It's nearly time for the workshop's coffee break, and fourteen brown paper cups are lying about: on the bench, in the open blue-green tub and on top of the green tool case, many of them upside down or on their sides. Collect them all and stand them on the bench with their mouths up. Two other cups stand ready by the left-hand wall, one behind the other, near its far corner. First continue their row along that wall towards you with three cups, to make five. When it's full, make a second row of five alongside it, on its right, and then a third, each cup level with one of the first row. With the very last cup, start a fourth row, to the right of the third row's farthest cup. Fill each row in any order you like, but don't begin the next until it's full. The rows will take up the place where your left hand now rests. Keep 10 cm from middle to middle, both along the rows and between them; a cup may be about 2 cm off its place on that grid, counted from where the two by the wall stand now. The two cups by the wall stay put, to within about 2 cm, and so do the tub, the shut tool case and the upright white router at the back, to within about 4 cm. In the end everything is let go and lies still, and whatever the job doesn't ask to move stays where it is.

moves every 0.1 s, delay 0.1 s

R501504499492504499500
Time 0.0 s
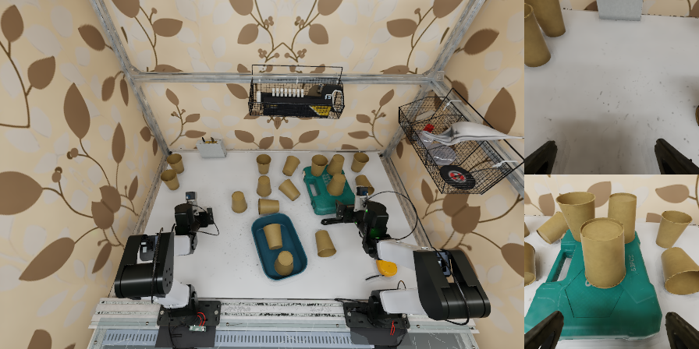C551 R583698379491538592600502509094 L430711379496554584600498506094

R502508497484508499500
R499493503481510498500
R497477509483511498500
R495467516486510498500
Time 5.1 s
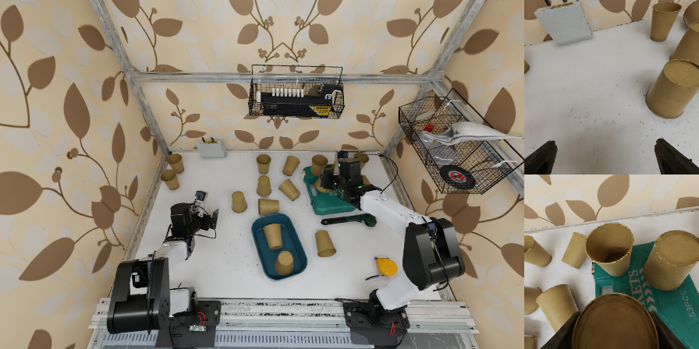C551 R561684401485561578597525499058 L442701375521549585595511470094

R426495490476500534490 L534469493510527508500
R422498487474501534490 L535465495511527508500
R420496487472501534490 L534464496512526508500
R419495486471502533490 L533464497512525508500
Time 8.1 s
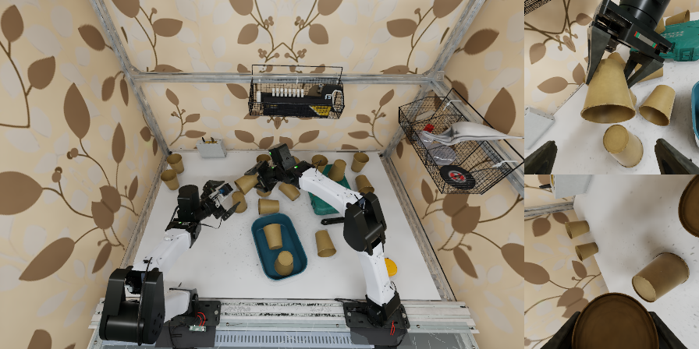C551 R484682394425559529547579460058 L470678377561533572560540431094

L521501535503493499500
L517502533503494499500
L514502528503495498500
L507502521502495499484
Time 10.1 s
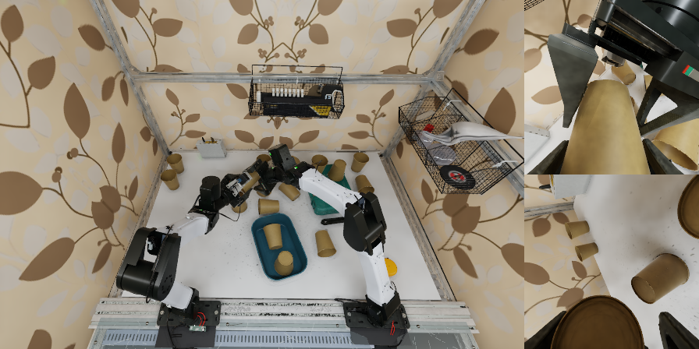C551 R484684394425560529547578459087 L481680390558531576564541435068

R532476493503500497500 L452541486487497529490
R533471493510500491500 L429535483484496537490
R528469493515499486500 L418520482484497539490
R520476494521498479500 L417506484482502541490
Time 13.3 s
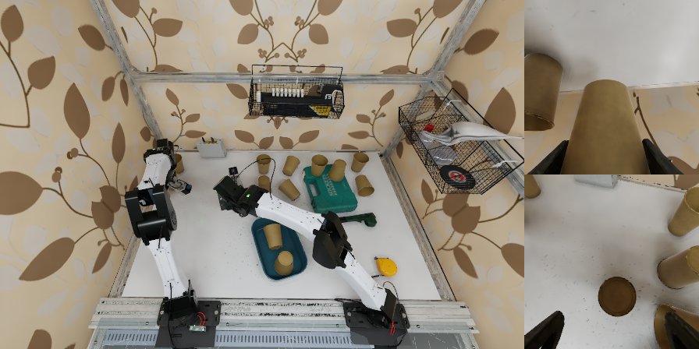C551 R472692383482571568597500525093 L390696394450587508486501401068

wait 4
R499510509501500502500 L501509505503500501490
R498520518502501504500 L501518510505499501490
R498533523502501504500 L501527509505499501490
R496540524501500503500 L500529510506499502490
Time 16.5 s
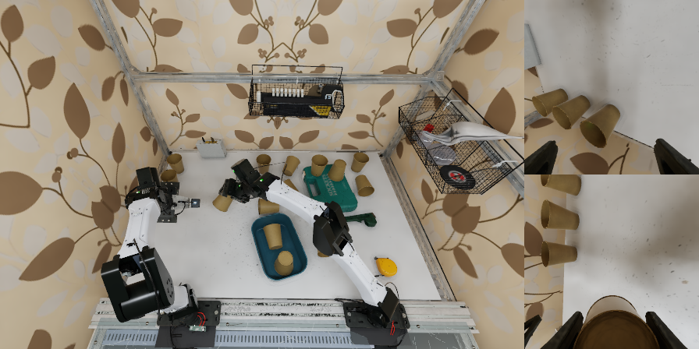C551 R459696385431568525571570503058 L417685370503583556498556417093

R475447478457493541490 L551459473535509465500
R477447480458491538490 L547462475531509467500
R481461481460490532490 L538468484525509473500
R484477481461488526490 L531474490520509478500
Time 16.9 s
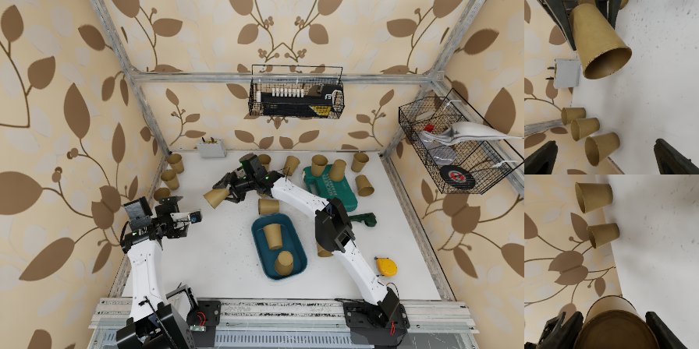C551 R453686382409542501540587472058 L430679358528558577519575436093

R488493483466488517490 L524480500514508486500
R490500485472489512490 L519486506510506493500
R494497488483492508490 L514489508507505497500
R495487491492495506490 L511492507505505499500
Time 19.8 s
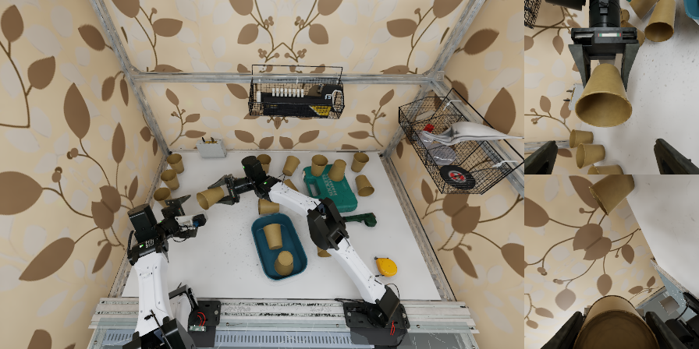C551 R448684377404518479527578444058 L438675358542542581527579445093

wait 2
L501499513501497501500
L502499526502494503500
L508503535503495503500
L509506539503495503500
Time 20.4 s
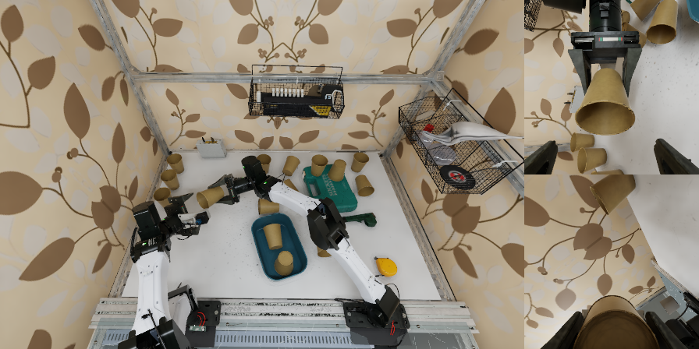C551 R448684377404518479527579444058 L441675362542542580525580445093

L508510534502495502500
L508511529501496501500
L504506520502497501485
L502505514501497501485
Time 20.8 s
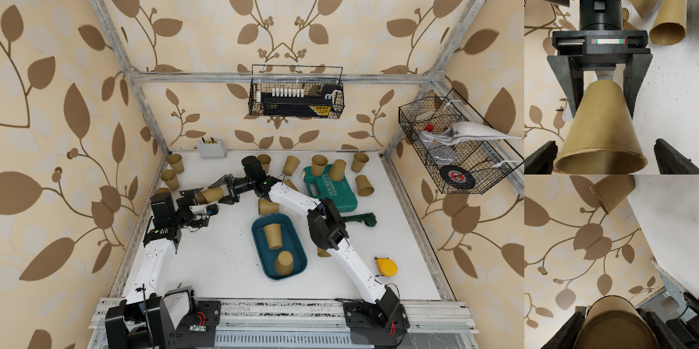C551 R448684377404518479527579444058 L446680370543544579525578443090

L499502509502497501472
L498500506502498501480
L498501504501498501489
L498502503501499501493
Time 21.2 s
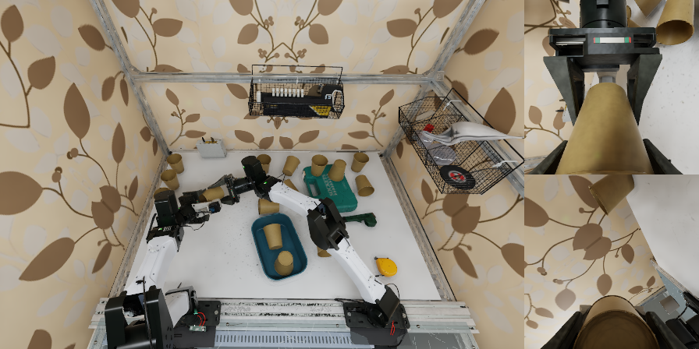C551 R448684377404518478527578444058 L447681372542544580526578443067

L498501503501499501493
L498501503501499501493
R500500500500501500516 L498501502
R500500500500500500516 L498501502
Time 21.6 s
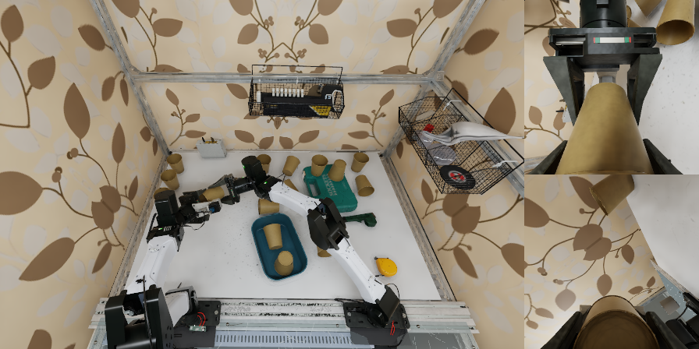C551 R448684378404518479527578444059 L447681373542544580525579444067

R500500499500500500512 L498501501
hold
hold
hold
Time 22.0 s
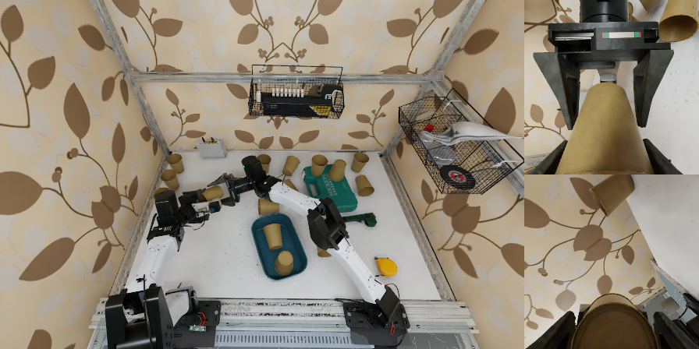C551 R448684378404519479527578444072 L446681373540544580525579444067

R506496499501499501521
R511492499502499502521
R522495502503499500512 L481511493491497508490
R529498505505499499500 L462522486483494516490
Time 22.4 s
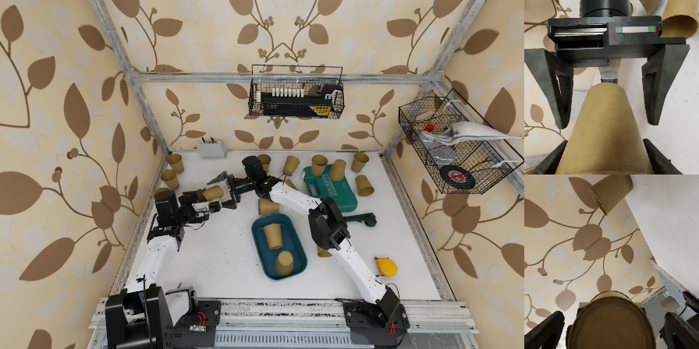C551 R449684377404519479528578444093 L446681373540544580525579444067

R538508500509501492500 L452521484478493520490
R544519492511502484500 L453515484476494520490
R548524474516501476500 L458512483474497518490
R549523463521499471500 L460512481472498518490
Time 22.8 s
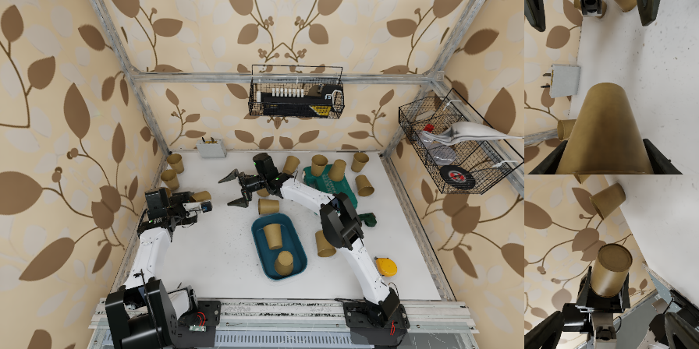C551 R462683377405528484532580449093 L433685371525563574518572433067

R555522453524496466500 L460513478469499517490
R560522448526495462500 L460512476467499517490
R565524445527493457500 L460511475466500517490
R570525444527493454500 L460510474465500516490
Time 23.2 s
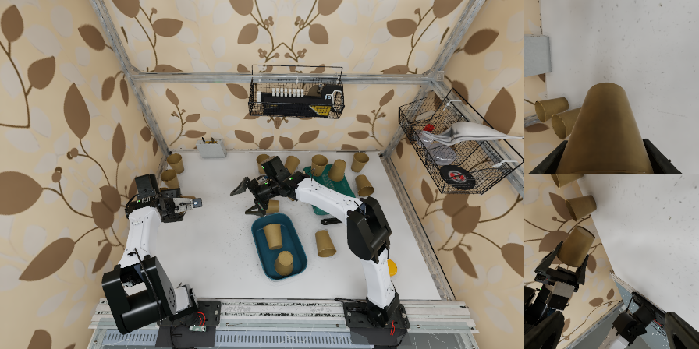C551 R477681364417556494555577468093 L420687370510582556509555417067

R572525445526491452500 L461509475465500516490
R576525444525491451500 L461508475466499515490
R574523447523490451500 L462507477468498515490
R573522449522490452500 L462506479470498514490
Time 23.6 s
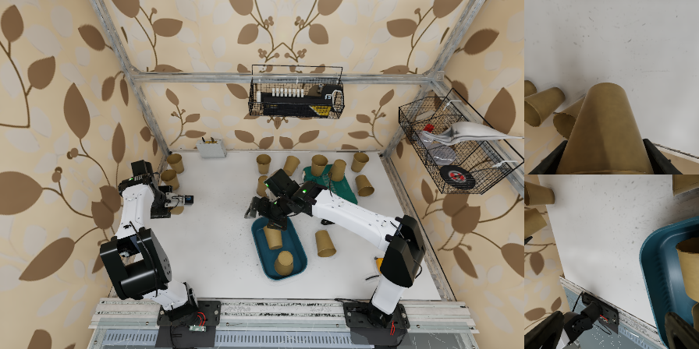C551 R494680345444582508582557493093 L407689369494595530504531405067

R566521454520489455500 L464505484473497513490
R562521458518489458500 L466505488476497513490
R551522466514489465500 L470506491481497511490
R542522472511490470500 L473507494486497509490
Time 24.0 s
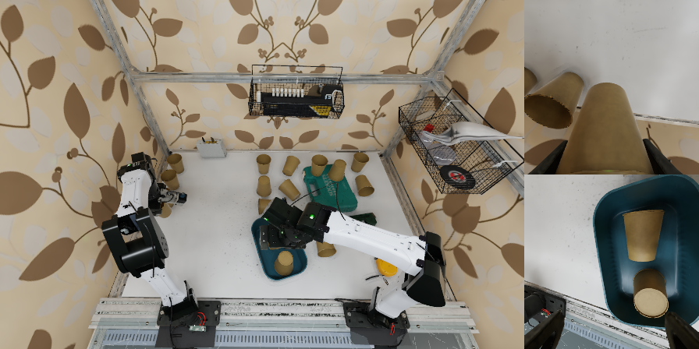C551 R508681327472594521596525513093 L396691370480597510505511401067

R532524483506492478500 L480508493490498506490
R524525489503494484500 L485509493493498504490
R519524496500496487500 L491508492494499501490
R515521499500498489500 L495508492495499500490
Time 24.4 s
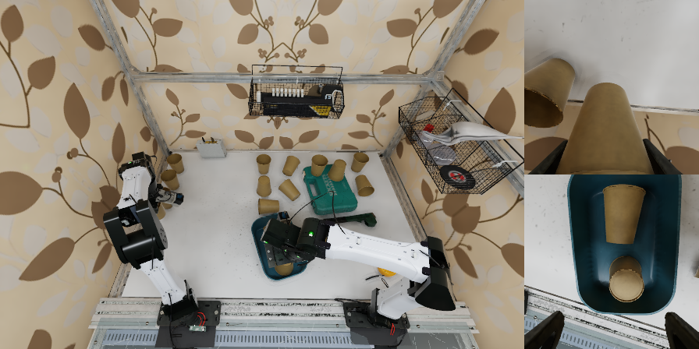C551 R514686321485596525597509522093 L391694370474596504506505400067

R510515501500498491500 L497508491494500499490
R509514501500499492500 L499506491494500499490
R509513501500499492500 L499506490494500499490
R508513500500499492500 L499505490494500499490
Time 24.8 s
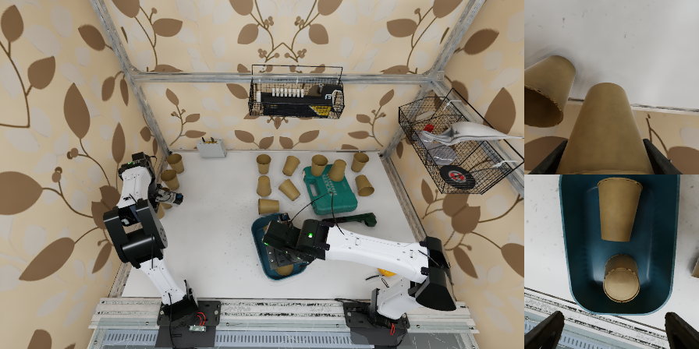C551 R515687321487596525597507523093 L390695371473596504507506400067

R509513500500499492500 L500505490494500499490
R509513500500499492500 L500505490494500499490
R508512500500499493500 L500504491495500498490
R506510500499499494500 L500503492496500498490
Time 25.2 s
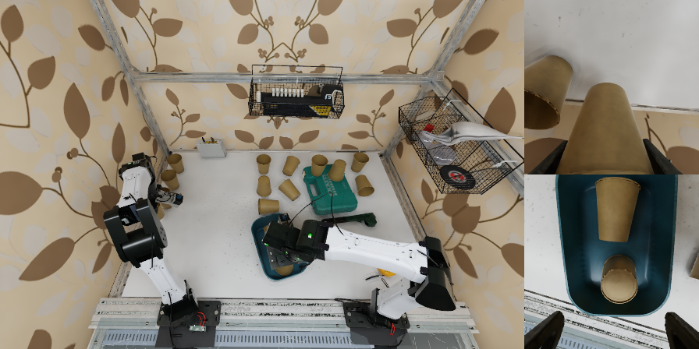C551 R516689321489596525597505523093 L390696370473596502507504400067

R505507499499499496500 L501501494
R504503499 L501499498
R503501499 L502499500
hold
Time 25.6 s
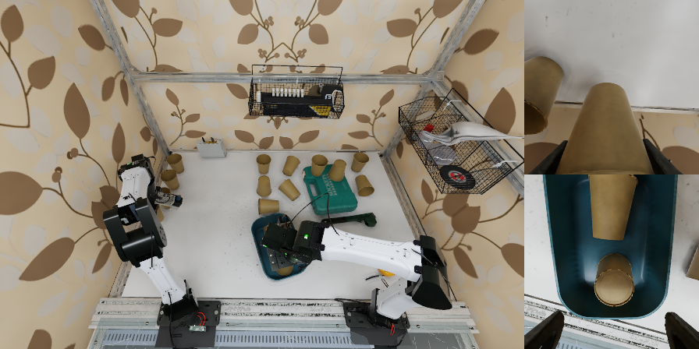C551 R517691321492597525597502524093 L390697368474597498508500400067

L501499502
L500499502
L500498502
L500499502
L500498502
L500498502
L500499502
L500499502
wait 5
R493511505501501502500 L500509506502501501490
R487522511502501504500 L501518512504501502490
R486535513502501504500 L502529511503501502490
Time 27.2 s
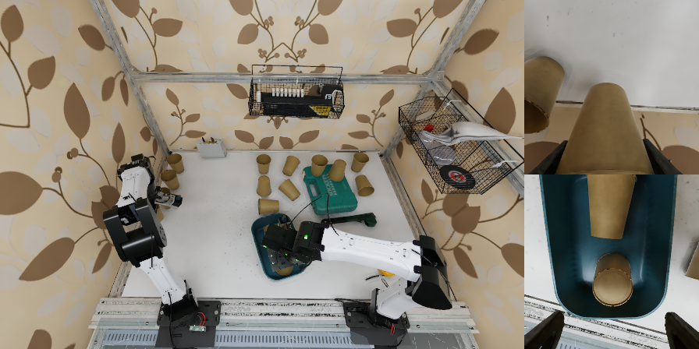C551 R517691321493597525597501524093 L390696368474597499507501400067

R486542514501501503500 L504538506
R489540511 L504535502
R490534509501500502500 L502529500499500500490
R492522506501500502474 L501519499
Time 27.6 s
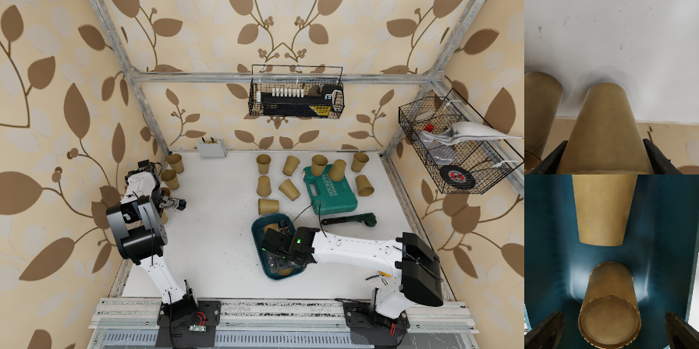C551 R518705323495597524597500523093 L391706370474596500506502400067

R493515505500500502474 L502514499
R494509504500500502467 L503511496499500500517
R495507504500500501481 L503508496499500499517
R495505503500500501490 L503507497499499499513
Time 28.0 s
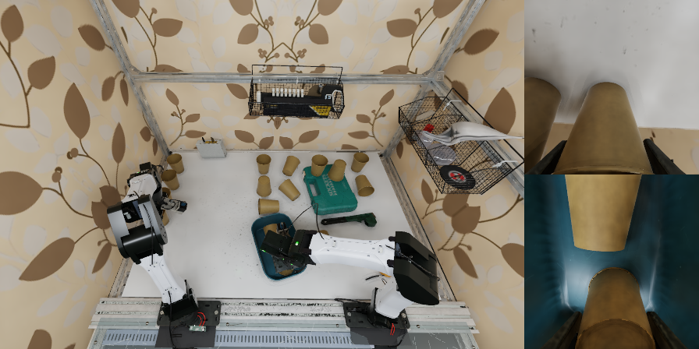C551 R517709324494597525597500523058 L390708371473596501506503400076

R495505502500500501492 L503507496
R495505502500500501492 L502507496
R495505502500500501492 L502507496
R499494500499500499490 L505495491497499499500
R503484498499500498490 L507482487495499498500
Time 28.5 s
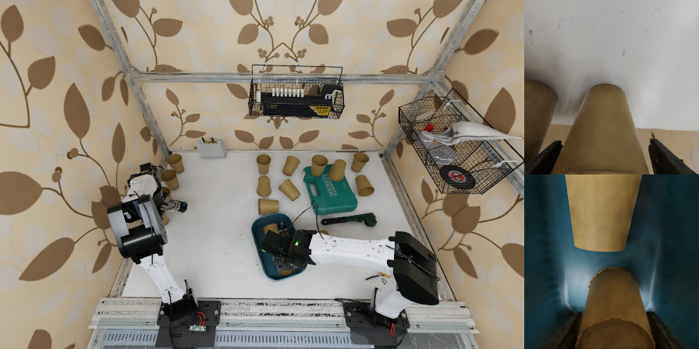C551 R517709324494597525597500523057 L391709370473596501506502400083

R503473494497499498490 L509469492498500497500
R503464489495497499490 L511457500502501497500
R493447490491496509490 L519453503514501492500
R485433492487495519490 L529453500523500486500
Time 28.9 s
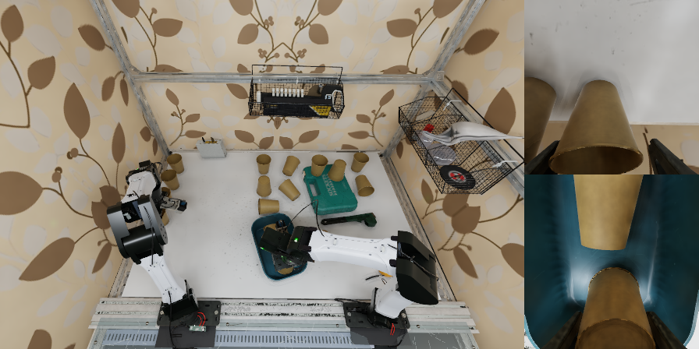C551 R516704323494597522597500524057 L392704369475597498506500400083

R471425501484496532490 L544453490531501479500
R461424508483496540490 L553456485536501475500
R453437512480494543490 L560458479540501472506
R444445515479493546490 L565458477544501469506
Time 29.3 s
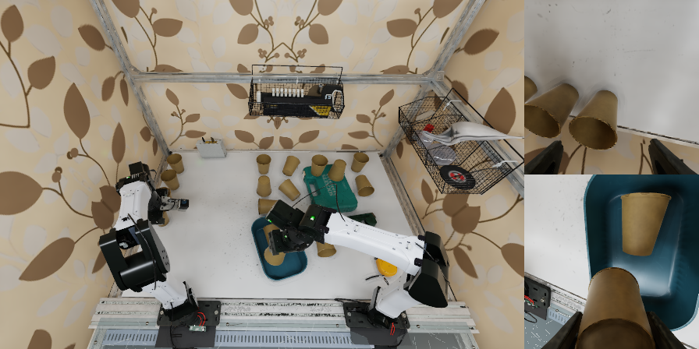C551 R508685328466594510593531521057 L404692363492597524508524403084

R437451520478492548490 L569458475545502467509
R432455523478491549490 L571457474546503465506
R432460526478491549490 L570459475543505464500
R433459528478491548490 L568460474541506464500
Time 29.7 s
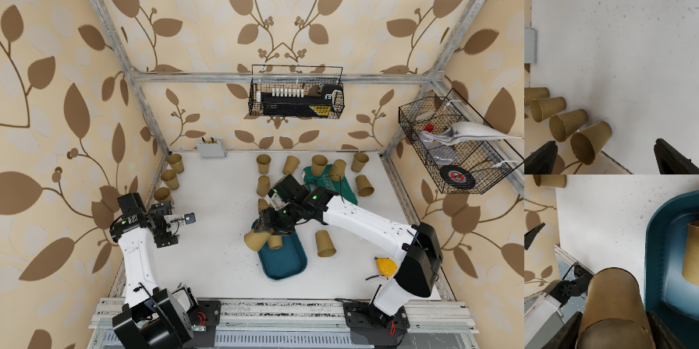C551 R494678338432573492572568510057 L423684349518578559523555420093

R437461529479490546490 L560464478536508466500
R440463529479489543490 L554467479532510469500
R446468525482489537490 L543472487525511475500
R452472522484489532490 L534479493519511480500
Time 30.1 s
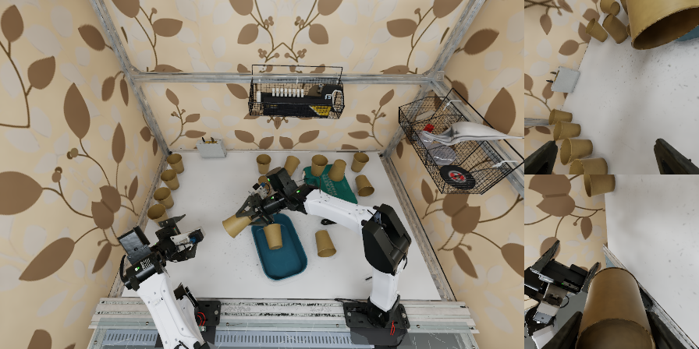C551 R476679350411540477543590492057 L439677341538546580541569441093

R459477517488490525490 L524484500513510489500
R465481514491491520490 L516488505509508495500
R476482508496493514490 L512491506506507499500
R484483502500495510490 L509494506504505500500
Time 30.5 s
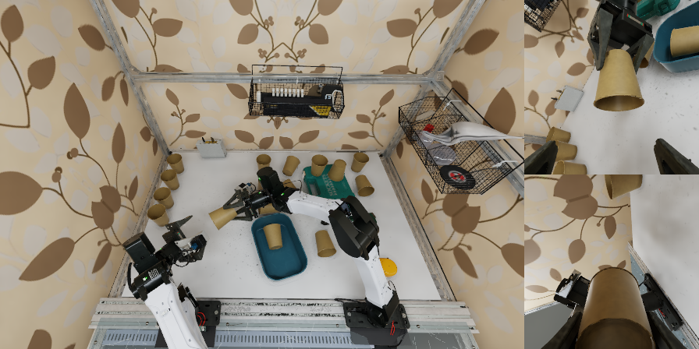C551 R465682357407520469527594479057 L445676340548534581546569444093

R491480498502496507490 L504496504504503500500
R494479497503496507490 L501496503503501500500
R495481497503496506490 L499496502
R496484496502496505490 L500495502503500501500
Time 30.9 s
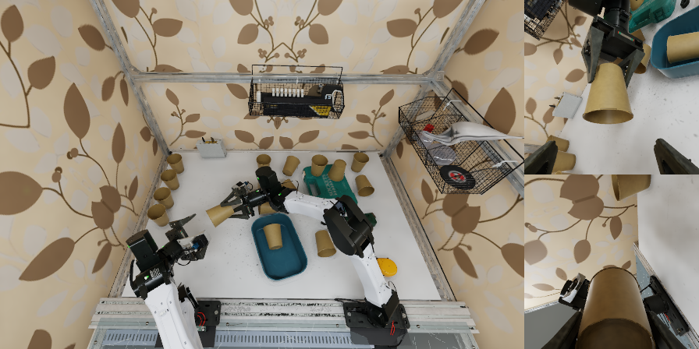C551 R462682359406515468523595478057 L447676341552533579544569443093

R496486496502496504490 L499496502503500501500
R496486496502496504490 L499496501503500501500
R496488496502497504490 L500497501
R497493496501498502490 L501497500
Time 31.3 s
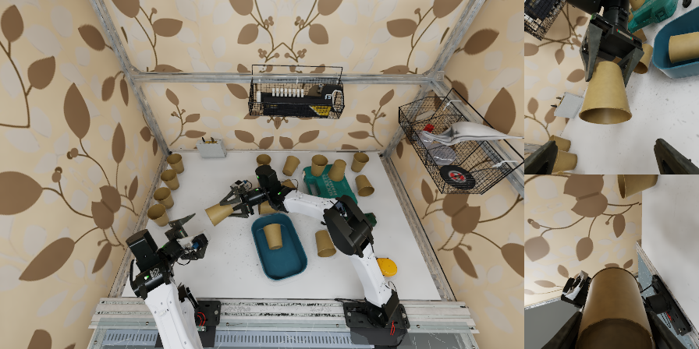C551 R462679359407513467521596479057 L447675341551532580544570444093

R498497497 L501498500
R499499498 L501498499
hold
hold
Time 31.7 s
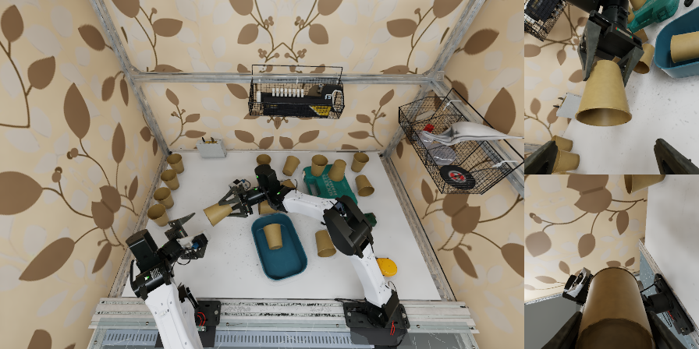C551 R461678358407512465520596480057 L447675341551531580544571445093

hold
hold
L498497514502496501500
L496495529504491501500
L503498537504492501500
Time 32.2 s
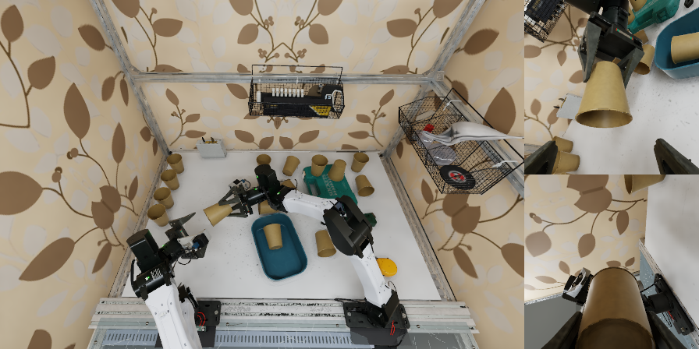C551 R461678358407512465520596480057 L447675342551531580544571445093

L505499540505491501500
L505502536503492500500
L504503531502493500500
L500501523502494501485
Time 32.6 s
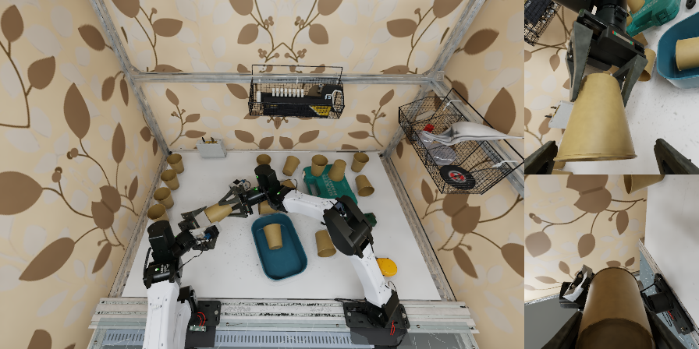C551 R461678358407512465520596480057 L455679350554532578543570442093

L500500516502496501485
L497498510502496501472
L497497507502497501480
L497499504501498501489
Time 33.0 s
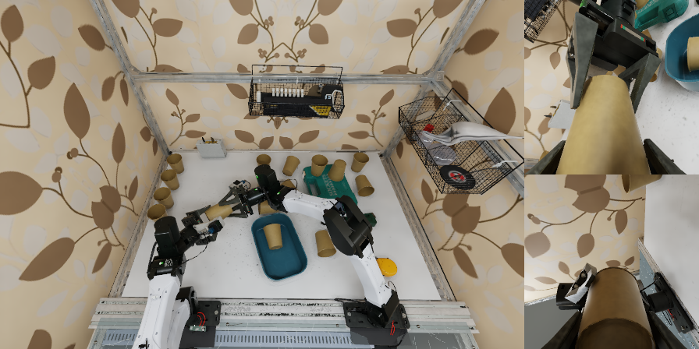C551 R461678357407512465521596479057 L455679354552531579544570444069

R500499502 L498500504501498501493
L498500503501498501493
L498500504501498501493
R499499501501501501517 L498500503
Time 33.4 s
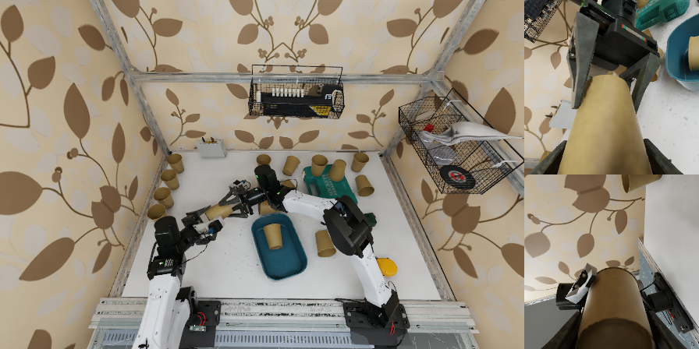C551 R461678357407512465521596479057 L455679354552531580544570444068

R499499501501500501516 L498500503
R500499500501500501512 L498499502
L499498501
L499498500
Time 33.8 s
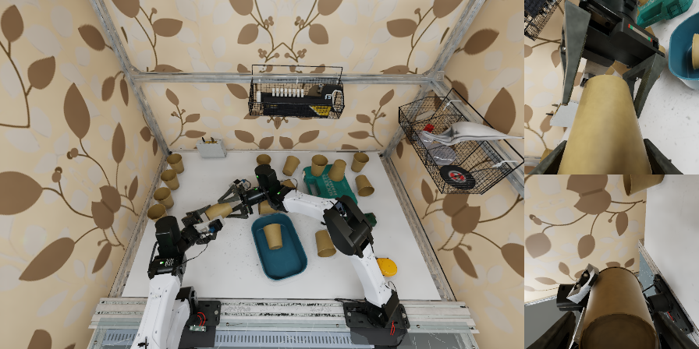C551 R461678358407512466520596480072 L455680355550531581544571445068

hold
R509499500499499500522
R517498501499498500522
R527502506499499498511 L485506493496498509490
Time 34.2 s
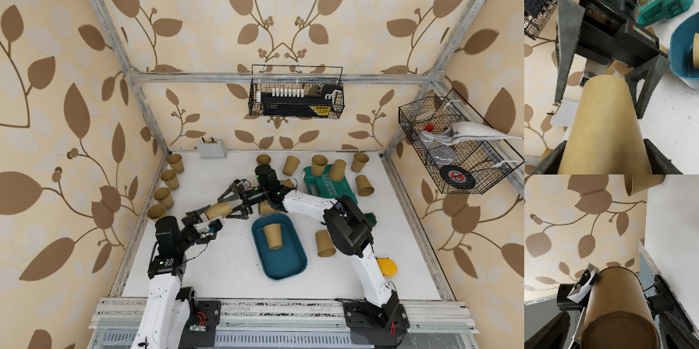C551 R461678358407512466520596480087 L455680355550531581544571445068

R534501510500500497500 L469513486492495518490
R539503510504505490500 L455516482485492526490
R541504505508508485500 L451517480480492530490
R543505495513509476500 L448518479474494533490
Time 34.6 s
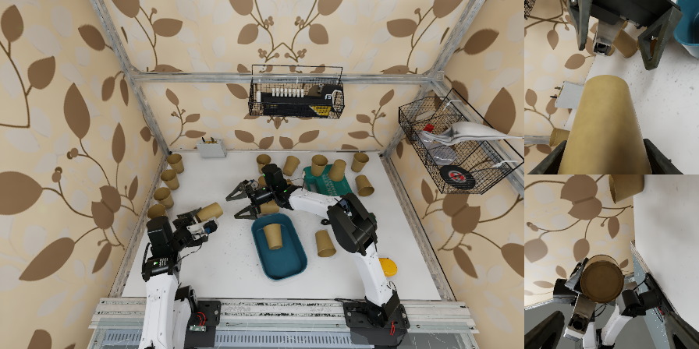C551 R470683362407518469525595479093 L445681353537543582538574444068

R545508490517509469500 L444524477468494535490
R550514485519507460500 L441524474463495536490
R555520482520505454500 L439521472461495537490
R557520481520503449500 L437517471460496536490
